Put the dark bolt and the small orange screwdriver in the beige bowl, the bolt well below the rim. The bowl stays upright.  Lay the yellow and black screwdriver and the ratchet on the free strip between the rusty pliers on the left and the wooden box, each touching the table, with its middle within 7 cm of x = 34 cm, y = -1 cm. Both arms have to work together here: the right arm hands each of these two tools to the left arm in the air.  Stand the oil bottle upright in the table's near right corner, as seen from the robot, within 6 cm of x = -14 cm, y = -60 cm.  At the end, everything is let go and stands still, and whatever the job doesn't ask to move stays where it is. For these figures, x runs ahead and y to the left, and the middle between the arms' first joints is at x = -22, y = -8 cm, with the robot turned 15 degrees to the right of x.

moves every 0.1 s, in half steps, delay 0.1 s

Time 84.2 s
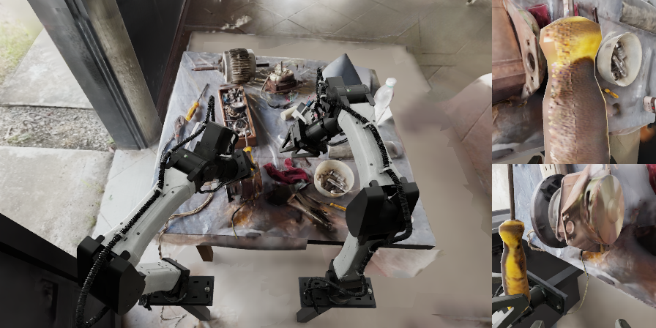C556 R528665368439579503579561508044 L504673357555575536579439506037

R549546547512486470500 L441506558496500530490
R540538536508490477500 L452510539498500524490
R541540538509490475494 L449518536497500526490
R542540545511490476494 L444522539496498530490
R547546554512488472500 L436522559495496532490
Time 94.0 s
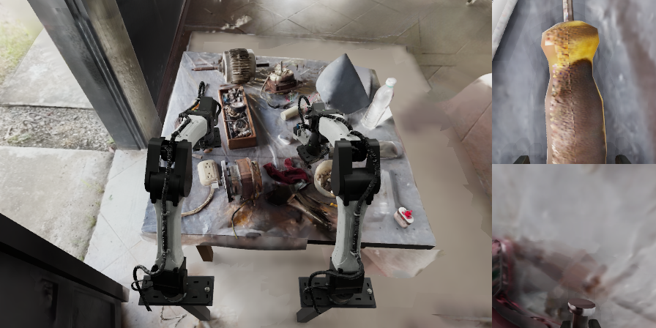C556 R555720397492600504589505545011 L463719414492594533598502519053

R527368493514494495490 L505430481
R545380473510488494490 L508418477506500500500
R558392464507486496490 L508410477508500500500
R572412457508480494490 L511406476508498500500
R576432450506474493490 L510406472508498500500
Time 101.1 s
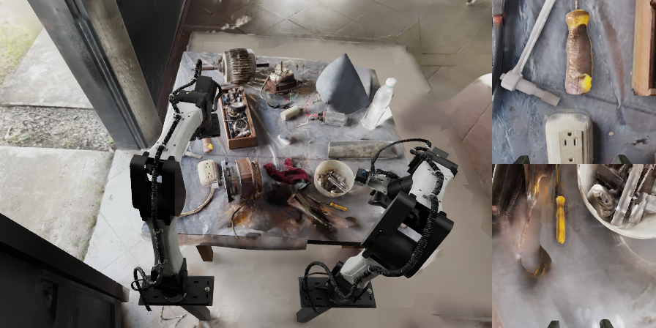C556 R594699349471593523540490591025 L465688402491593536598502521053

R456480478497500520500
R458480478497500518500
R462482479496500515500
R470488481494500513500
R478496484493500511500
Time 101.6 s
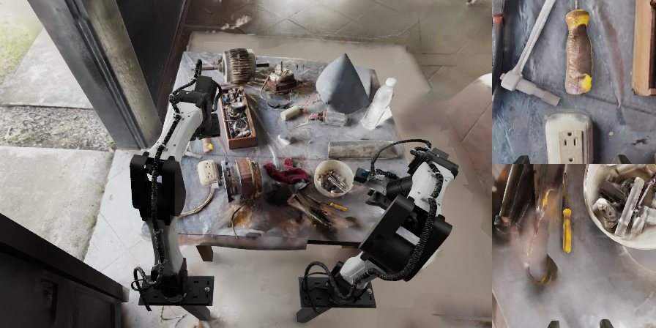C556 R590697348466591524540491591025 L465688402491593536598502521053

R487500488494500507500
R493500494
R497502497
hold
hold
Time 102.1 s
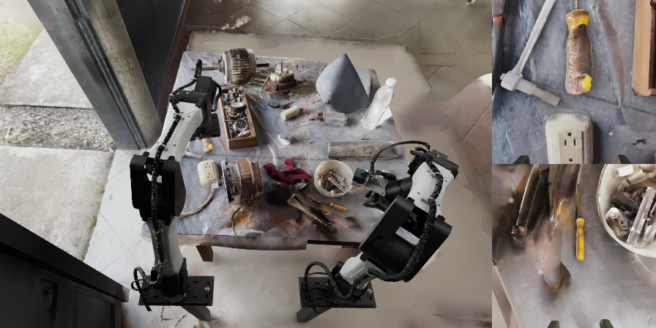C556 R589696346463590522541495591025 L465688402491593536598502521053

hold
R496522505501500502500
R493542511502500507500
R488566520506500510500
R489578534511500511500
R496564536512498508500
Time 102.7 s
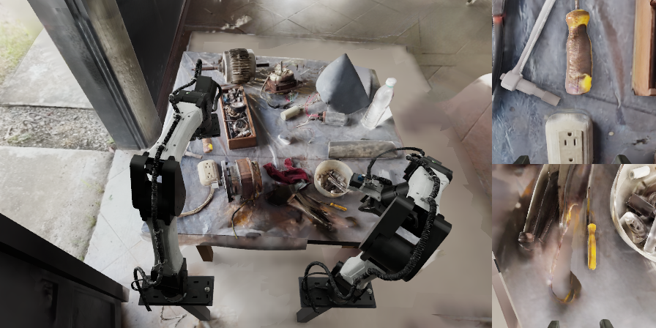C556 R586703345458589521541498591025 L465688402491593536598502521053

R495556540512500503500
R497550543511500499500
R488558538509500498500
R488560536505502497500
R495546534505504497500
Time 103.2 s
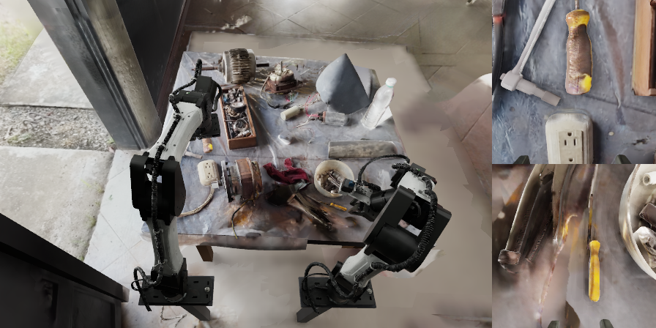C556 R581715348454586521539498592025 L465688402491593536598502521053

R499538535507504498500
R500534531507504498500
R497534526504504499500
R500526523
R500524523
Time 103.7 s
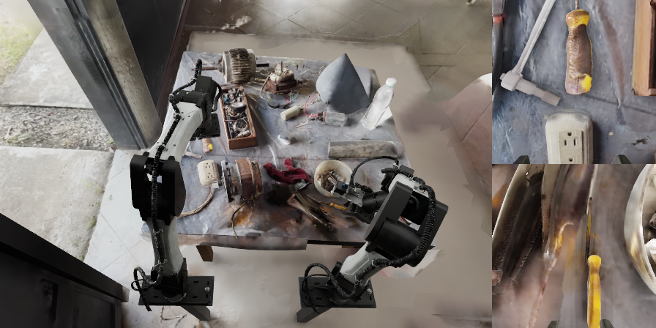C556 R579720350455587523540497592025 L465688402491593536598502521053

R500524523
R497522520
R497524518
R497524518
R499522518
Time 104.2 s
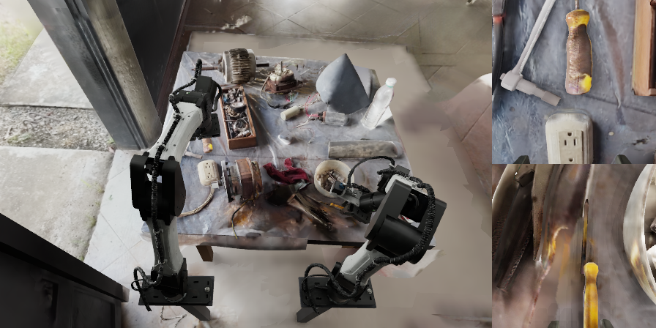C556 R578722351456587523540496592025 L465688402491593536598502521053

R501518519
R502514517
R502512515
R501512513
R501510513
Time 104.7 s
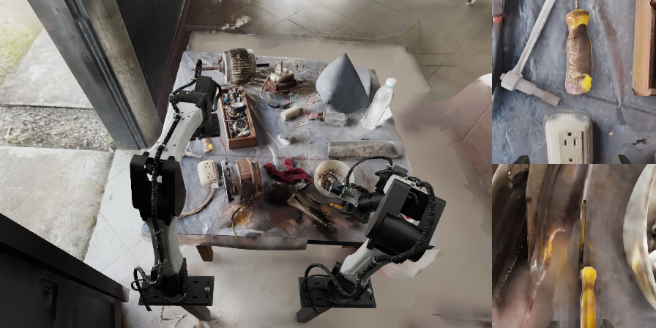C556 R578723352456587524540496591025 L465688402491593536598502521053

R501510511
R502506507
R501502504
hold
hold
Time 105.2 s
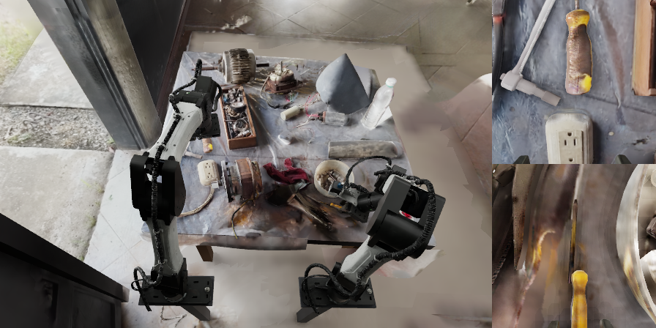C556 R578724354456586525541495591025 L465688402491593536598502521053

hold
hold
R501500498500500500475
R501500498500500500475
R501500498500500500491
R501500498500500500492
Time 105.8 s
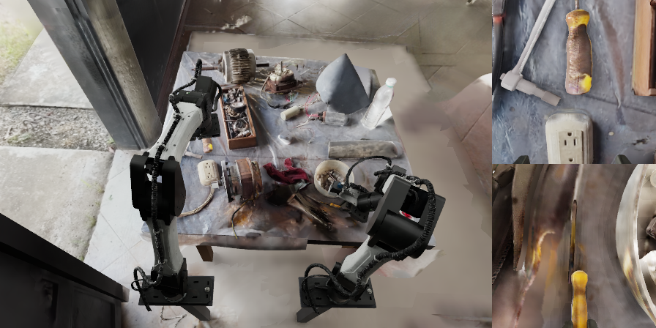C556 R578725354456586525541495591009 L465688402491593536598502521053

R500500500500500500492
R501500498501500498492
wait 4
R501480498
R499460496
R500438494
R500418494
R502392501
R502372501
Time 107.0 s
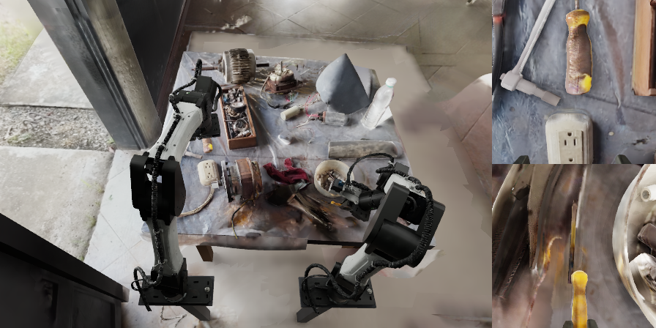C556 R578717353456586526541494591009 L465688402491593536598502521053

R503376519492500498492
R501390535485500496492
R500432554477500494492
R505472559471504492492
R509500544471506492492
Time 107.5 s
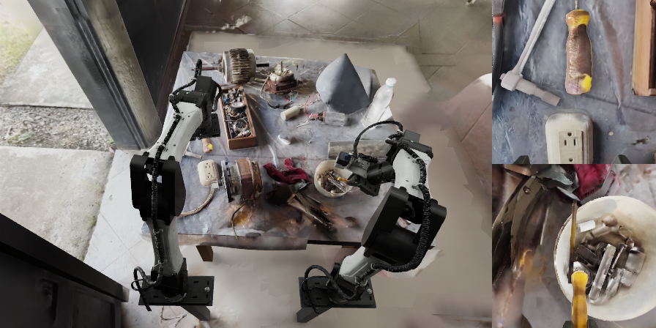C556 R579696364459587526538491592009 L465688402491593536598502521053

R516524542474508489492
R519534545478506488492
R517530536484506489492
R515536523490504491492
R515536512496504491492
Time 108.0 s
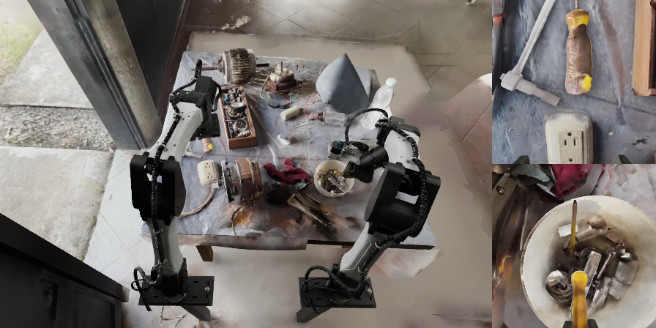C556 R579702372462591514540503592009 L465688402491593536598502521053

R515540514500502492492
R512544509498502493492
R512542509
R512536509
R512532509
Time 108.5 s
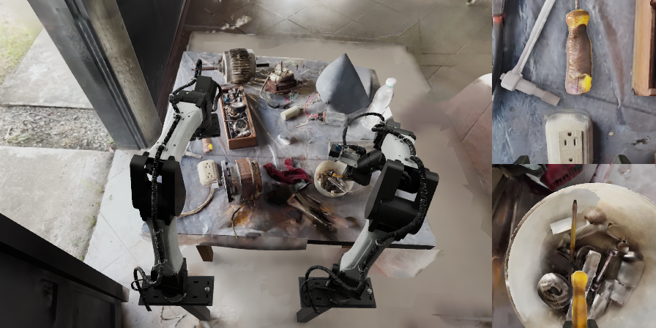C556 R580708373463592514541502591009 L465688402491593536598502521053

R510530509
R511530507
R509530506
R509530506
R509524506
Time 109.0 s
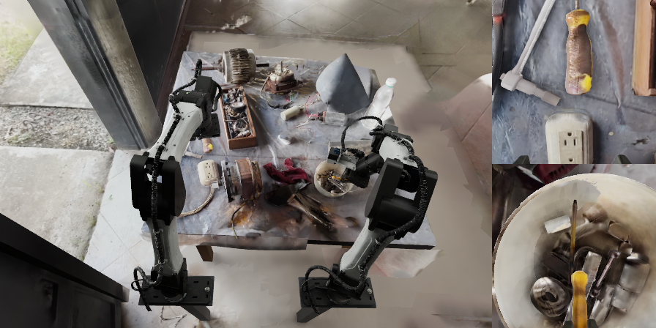C556 R580712373463592515541502591009 L465688402491593536598502521053

R509516505
R509512505
R509512505
R510512503
R510512503
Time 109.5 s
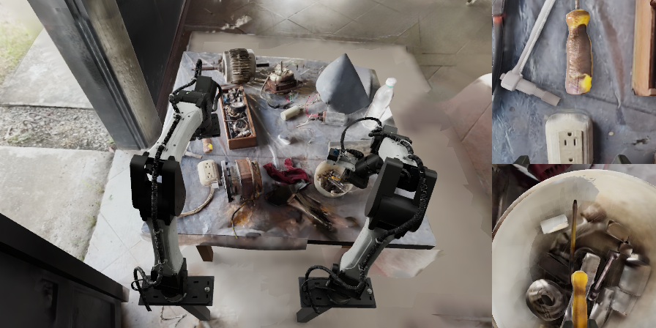C556 R580713373464592515541501591009 L465688402491593536598502521053

R508508502
R505504504
R503498505
R503498505
R501496504
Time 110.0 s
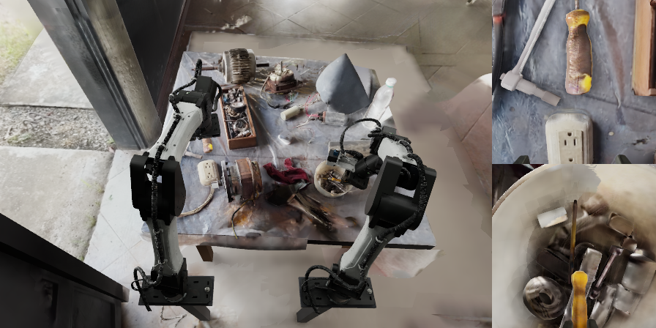C556 R581715373465593513541503591009 L465688402491593536598502521053

R501496504
R501496504
R501496504
R501496504
R501496504
R501496502
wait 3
R500500500499500502514
R500500500499500502514
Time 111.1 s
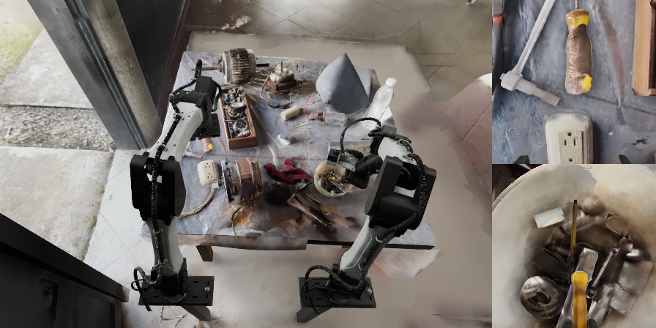C556 R581714374466593514541502591009 L465688402491593536598502521053

R500500500499500502512
hold
hold
hold
R499476498
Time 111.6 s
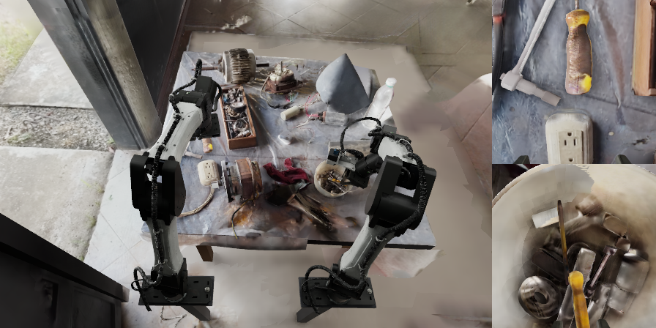C556 R581714374466593514541502591021 L465688402491593536598502521053

R499452496
R502424492
R504406485
R511382474
R520362466
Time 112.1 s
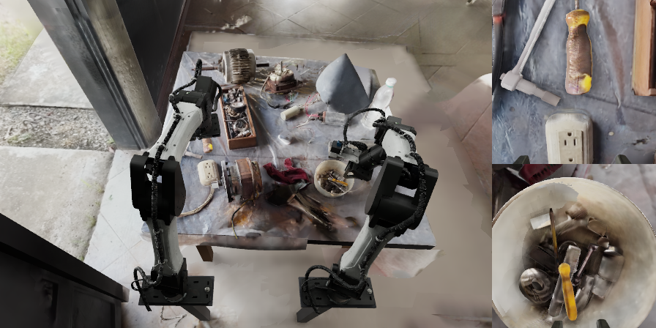C556 R583703377466593515541501591021 L465688402491593536598502521053

R519368460
R513384454495496503500
R497430451493496504500
R489462458493496504500
R487484465493496504500
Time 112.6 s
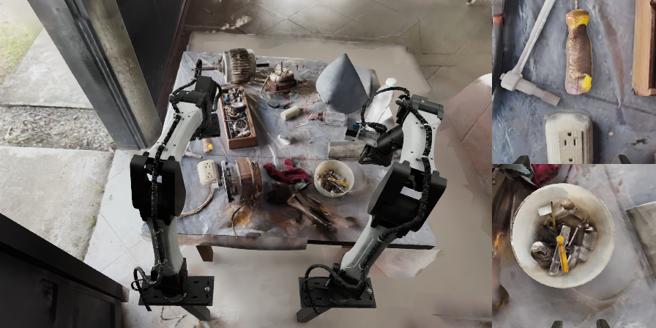C556 R587685375466593515542500591021 L465688402491593536598502521053

R490484475
R493484479
R495484482
R497486487
R499486489
